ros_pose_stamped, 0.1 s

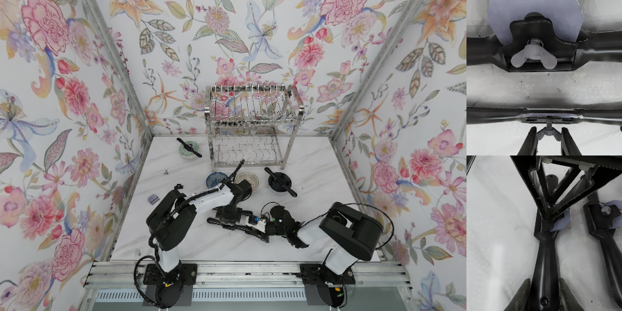R 171 -5 13, 15 84 -53, 99 -16 2, 26. L 190 81 34, -13 2 -99, -23 -97 1, 24. Camera -113 69 887, 62 -1 -78, 0 -100 1
right_pose: {position: {x: 0.1705, y: -0.0050, z: 0.0131}, orientation: {x: -0.663, y: -0.569, z: -0.377, w: 0.308}}
right_gripper: {position: 0.0259}
left_pose: {position: {x: 0.1905, y: 0.0809, z: 0.0339}, orientation: {x: -0.991, y: 0.115, z: 0.067, w: 0.003}}
left_gripper: {position: 0.0237}

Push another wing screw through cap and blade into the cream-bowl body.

right_gripper: {position: 0.0000}
left_pose: {position: {x: 0.1894, y: 0.0820, z: 0.0298}, orientation: {x: -0.991, y: 0.116, z: 0.066, w: 0.008}}
left_gripper: {position: 0.0110}
